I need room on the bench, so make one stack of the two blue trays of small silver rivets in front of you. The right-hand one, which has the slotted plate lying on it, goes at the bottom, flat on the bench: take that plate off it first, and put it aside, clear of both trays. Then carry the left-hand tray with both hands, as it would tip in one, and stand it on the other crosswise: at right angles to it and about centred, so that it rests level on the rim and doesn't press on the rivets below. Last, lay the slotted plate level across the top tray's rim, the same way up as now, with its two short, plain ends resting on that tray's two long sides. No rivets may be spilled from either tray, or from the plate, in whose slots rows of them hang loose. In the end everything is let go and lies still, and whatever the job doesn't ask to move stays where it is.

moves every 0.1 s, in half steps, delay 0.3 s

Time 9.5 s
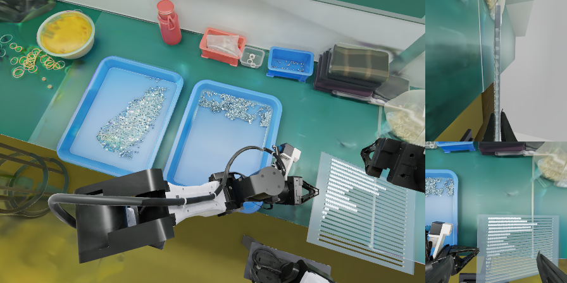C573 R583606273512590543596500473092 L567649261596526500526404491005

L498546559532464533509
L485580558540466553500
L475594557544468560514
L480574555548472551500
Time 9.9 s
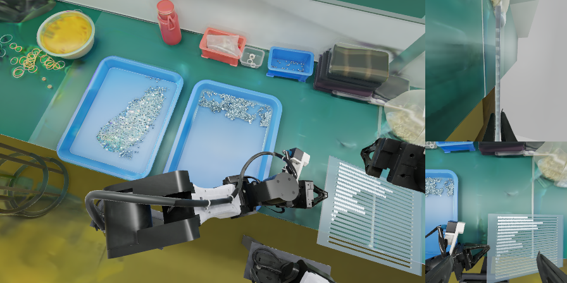C573 R583606273512590543596500473092 L573653260595530502530405492005

L473536560547476541500
L462512563546478537494
L444472568542478530519
L443416572540478516522
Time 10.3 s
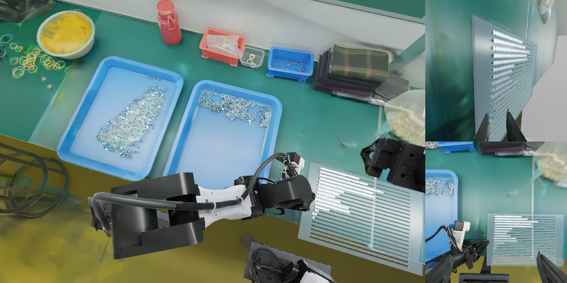C573 R583606273512590543596500473092 L570669260580560506560421484018

L463378575539478497514
L478378575537478490500
L478428571534478497500
L479472564532478503500
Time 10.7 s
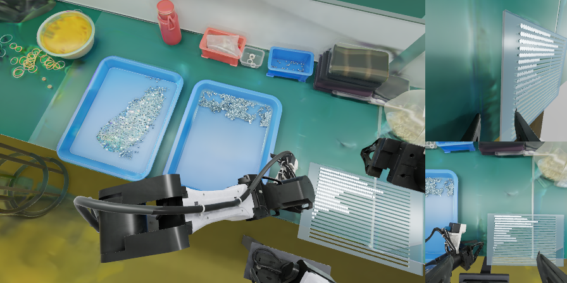C573 R583606273512590543596500473092 L562668261568573507573435480037

L481488559530478504500
L483488559530478502500
L483488559530478502500
L483488559530478502500
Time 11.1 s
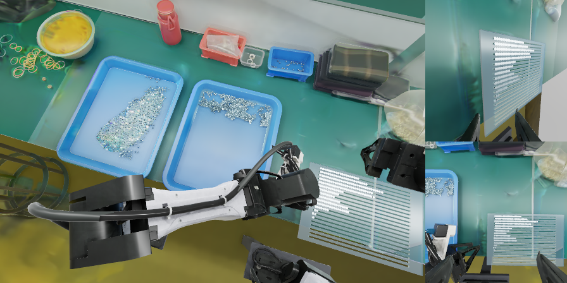C573 R583606273512590543596500473092 L561658262571570509570432478038

L483488557528476503500
L484490552526478503500
L486496546522480504500
L486504537518482503500
